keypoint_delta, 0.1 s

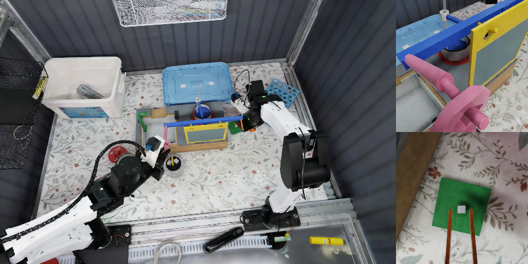R 167 844 473, -15 96 25, 86 0 51, 30. L -126 724 309, 53 37 76, 81 4 -59, 14. Camera 923, -2 89 46, 100 2 0

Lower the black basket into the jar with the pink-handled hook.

R500500500496500497504500502 L499496499488501508510502491
